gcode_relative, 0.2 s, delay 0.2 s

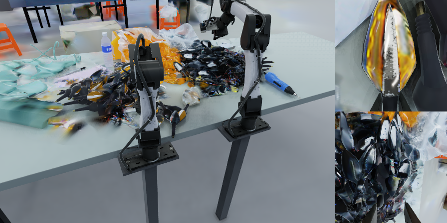R 487 -331 264, 64 -4 -76, 75 -17 64, 34. L 224 163 16, 11 -12 -99, -72 -70 1, 20. Camera -594 414 678, 74 -32 -59, -39 -92 1

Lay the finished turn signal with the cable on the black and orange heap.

T1 G91 G1 X0.2 Y0.0 Z0.3 A0.0 B-0.2 C0.0 S34.2
T2 G91 G1 X-0.2 Y-0.2 Z-0.6 A0.0 B0.0 C0.0 S0.0
